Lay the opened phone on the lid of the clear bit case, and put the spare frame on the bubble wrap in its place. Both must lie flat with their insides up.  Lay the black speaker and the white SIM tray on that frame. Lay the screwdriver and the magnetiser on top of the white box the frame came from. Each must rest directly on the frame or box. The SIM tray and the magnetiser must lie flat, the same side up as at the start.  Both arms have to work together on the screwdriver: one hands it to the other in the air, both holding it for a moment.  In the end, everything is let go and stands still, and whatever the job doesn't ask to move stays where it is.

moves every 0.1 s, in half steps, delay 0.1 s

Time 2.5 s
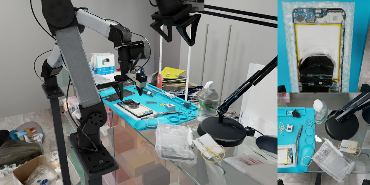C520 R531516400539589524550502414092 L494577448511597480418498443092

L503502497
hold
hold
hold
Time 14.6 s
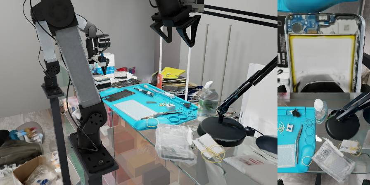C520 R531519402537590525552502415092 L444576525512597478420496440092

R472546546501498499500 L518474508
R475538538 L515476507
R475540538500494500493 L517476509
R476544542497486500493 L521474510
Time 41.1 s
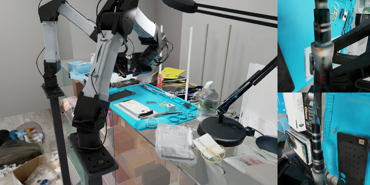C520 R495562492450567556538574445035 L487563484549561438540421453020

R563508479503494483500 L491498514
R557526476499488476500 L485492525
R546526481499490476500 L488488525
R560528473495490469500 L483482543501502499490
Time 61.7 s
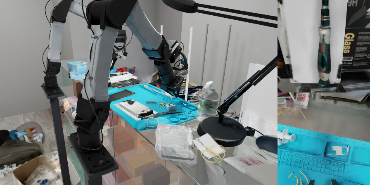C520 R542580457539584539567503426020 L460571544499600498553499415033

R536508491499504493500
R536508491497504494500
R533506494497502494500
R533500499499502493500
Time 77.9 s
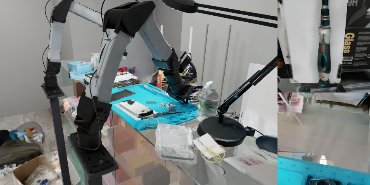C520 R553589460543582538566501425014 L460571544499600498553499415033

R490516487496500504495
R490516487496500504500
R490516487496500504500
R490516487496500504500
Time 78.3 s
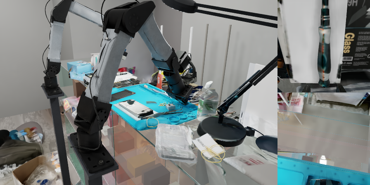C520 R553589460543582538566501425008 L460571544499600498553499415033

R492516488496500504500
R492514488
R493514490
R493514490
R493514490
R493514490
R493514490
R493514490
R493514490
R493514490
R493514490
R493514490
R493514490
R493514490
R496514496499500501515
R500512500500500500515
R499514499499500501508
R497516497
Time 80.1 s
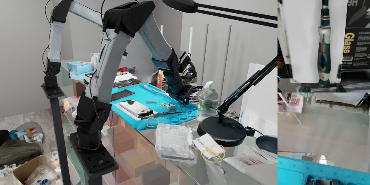C520 R553589460543582538566500425022 L460571544499600498553499415033

R497516497
R497516497
R497516497
R497516497499504501500
R497514497499510501500
R496516496499516501500
R496516496499520501500
R494516494499522501500
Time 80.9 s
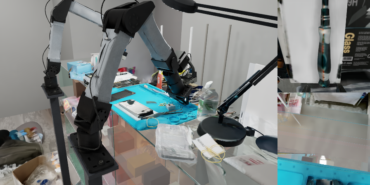C520 R553589460545582536562500422022 L460571544499600498553499415033

R496514493500524503500
R496514493500522503500
R496514493498518504500
R497514494498512504500
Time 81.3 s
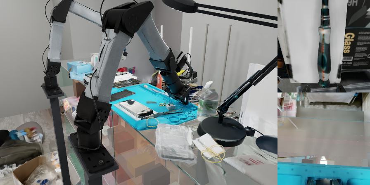C520 R553589460549581532554500416022 L460571544499600498553499415033

R497512497497508503500
R497512497497506503500
R497512497
R497512497
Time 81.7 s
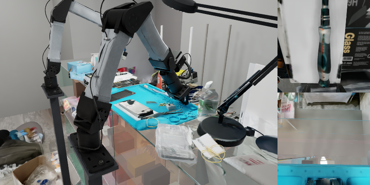C520 R553589460550581531552500415022 L460571544499600498553499415033

R497512497
R497512497
R497512497
R497512497
R497512497
R497514497
R497512497
R497512497
R501500501
R507488507
R507476507
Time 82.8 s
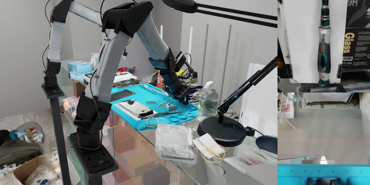C520 R553589460549582529551500414022 L460571544499600498553499415033

R508464509
R507462507504508502500
R508458509508514503500
R508460512513528507500
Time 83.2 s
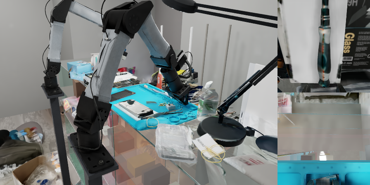C520 R552589459546585526550499413023 L460571544499600498553499415033

R510462513515538513500
R512466516517546515495
R511470517515550513495
R509470519515552513500
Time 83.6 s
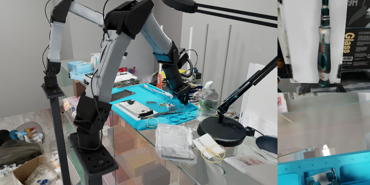C520 R552588458542589518534503406019 L460571544499600498553499415033

R507472521517554515500
R505472523518554513500
R504474521520554512500
R502476523517554512495
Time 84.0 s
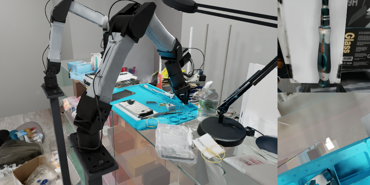C520 R552588458537593508508506401018 L460571544499600498553499415033

R499476523514554512495
R502478526514556509500
R504480527514556506500
R506480527515556505500
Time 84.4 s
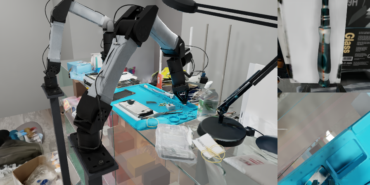C520 R551587457530595498481504402014 L460571544499600498553499415033

R508480526514556503500
R508480526513556502500
R511478529513558499500
R516474532513558496495
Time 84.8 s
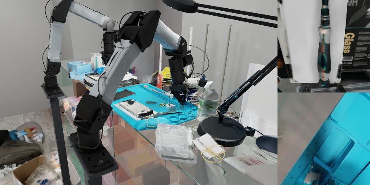C520 R550589457521597487453499412014 L460571544499600498553499415033

R518470533511558495495
R518468533510558493500
R516470532510556490500
R516470532509556489500
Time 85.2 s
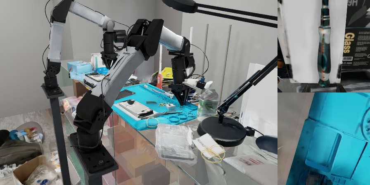C520 R550589457514597479433494426008 L460571544499600498553499415033

R518470530509558489500
R519472532512542486500
R522472532516526485500
R519472529516514485500
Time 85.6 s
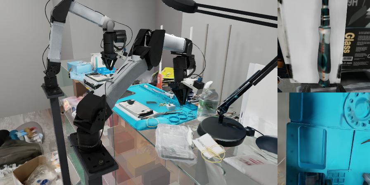C520 R550589457508596472417492445008 L460571544499600498553499415033

R518472527514508489500
R518472524514506489500
R518472524514504489500
R514472520513502490500
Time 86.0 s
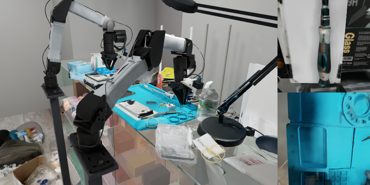C520 R550589458509596472415492448008 L460571544499600498553499415033

R514472520512502492500
R514472520512500492500
R514474520512500492500
R514474517510500490500
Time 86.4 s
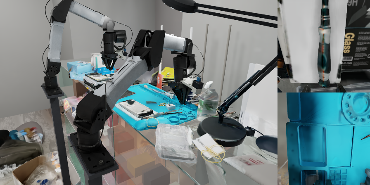C520 R550589458508596473415493448008 L460571544499600498553499415033

R514476517509500492500
R514476517509500492500
R514476517510500490500
R515478516507500490500
R515480513507500490500
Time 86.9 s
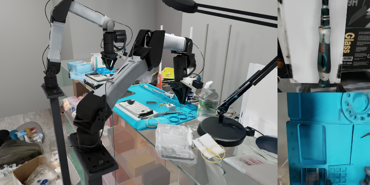C520 R549588458508596474414493449008 L460571544499600498553499415033

R515480513507500490500
R515480513507500490500
R515480513507500490500
R515480513507498490500
R515480513507500490500
R515480513507500490500
R515480513507500490500
R515480513507500490500
R506482506504500496500
R499484499500500500500
R499486499
R500480500
R500478497
R503478503500498497500
R497492497497498500500
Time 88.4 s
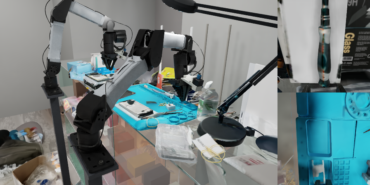C520 R551585461510597478414498449008 L460571544499600498553499415033

R494502497496498498500
R493510496494498500500
R493514493493498501500
R492516486491498503500
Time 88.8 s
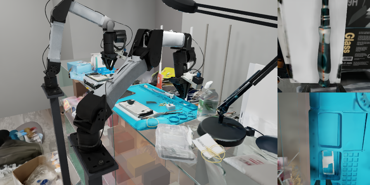C520 R552584464513597481414502449008 L460571544499600498553499415033

R492516483490500504500
R488516476486500505500
R486514474486498505500
R488514476487498507500
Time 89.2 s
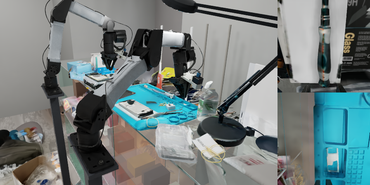C520 R552584465515597483414504449008 L460571544499600498553499415033

R489514474487498507500
R489514474487498507500
R492514477489498505500
R495514480490498504500
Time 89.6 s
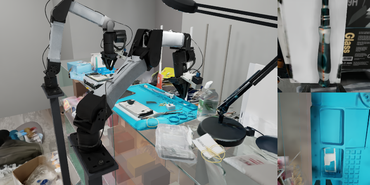C520 R552584464514597482414503449008 L460571544499600498553499415033

R496512484491498503500
R497508489494498503500
R499506493
R500506497
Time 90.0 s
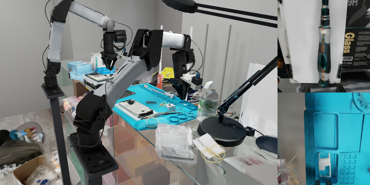C520 R551585463513597479414500448008 L460571544499600498553499415033

R499506499
R500504500
hold
hold
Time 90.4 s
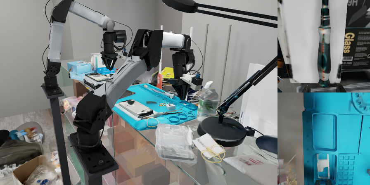C520 R551586462512597478415499448008 L460571544499600498553499415033

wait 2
R501496501
R503496503
R504496496503500494500
R507494490506500492500
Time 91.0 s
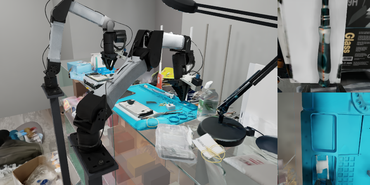C520 R551587462512597477415499448008 L460571544499600498553499415033

R508488482506500489500
R508472482509500489500
R508472482507500490500
R508474482506502492495
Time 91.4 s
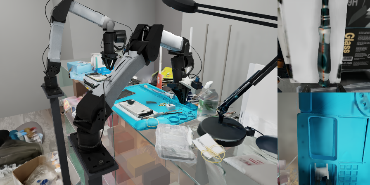C520 R551589461516597479415503447008 L460571544499600498553499415033

R510474485506502492495
R513478488504502493500
R510482490503502494500
R510486490504502496500
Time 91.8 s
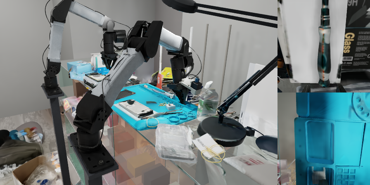C520 R551589460517597480415504447000 L460571544499600498553499415033

R510490490504502496500
R510490490503502494500
R510488490
R510488490
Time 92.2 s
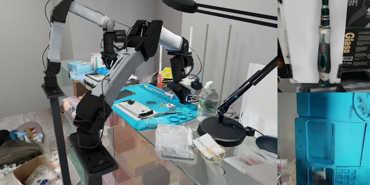C520 R551589460518597481416505447000 L460571544499600498553499415033

R509490489
R510488490
R509488489
R509490489
R509490492
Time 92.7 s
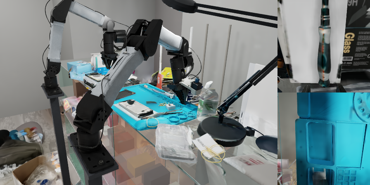C520 R551589459519596482415507447000 L460571544499600498553499415033

R504490496
R500490503
R496490507
R497490508
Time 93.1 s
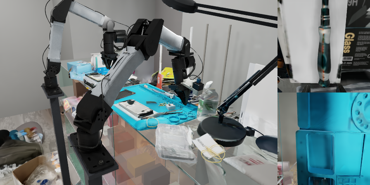C520 R552589457520596481415507448000 L460571544499600498553499415033

R497492508
R497492508
R498492507
R500494506
R498496504
R498498504
hold
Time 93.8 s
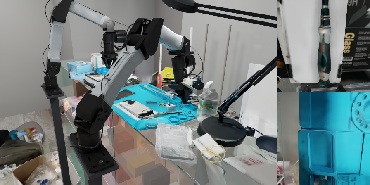C520 R553588458520596481415507448000 L460571544499600498553499415033

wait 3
R504498507504500499500
R510496513506500497500
R512496516509500495500
R515494519509500495500
R511496514507500496500
R507496510
